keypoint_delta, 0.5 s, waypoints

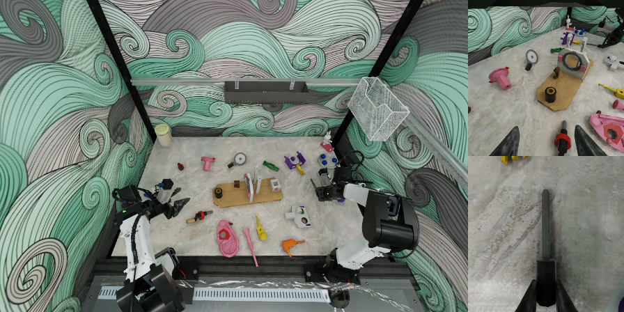R 425 843 469, -6 89 45, 99 -1 14, 20. L -201 665 365, 68 36 64, 69 -1 -72, 59. Camera 861, 0 76 65, 100 0 0

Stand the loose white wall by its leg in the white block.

R501500500485500497518500501 L500500500503500497497500503
